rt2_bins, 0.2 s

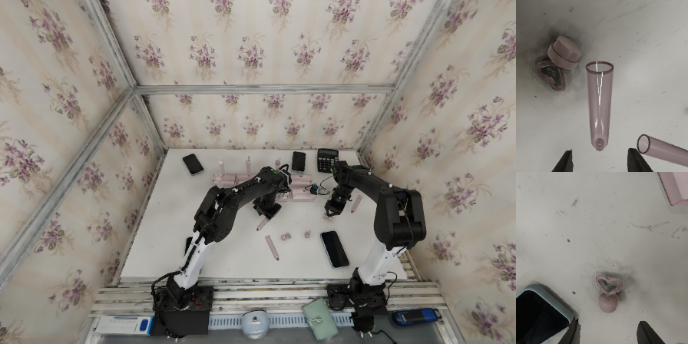R 313 -275 67, -4 7 -100, 85 -53 -7, 44. L 293 10 60, -8 7 -99, -66 -75 0, 41. Camera -133 56 875, 63 -2 -77, -2 -100 1

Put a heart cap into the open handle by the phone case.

0 125 127 124 126 129 127 139 128 128 128 128 128 128 140
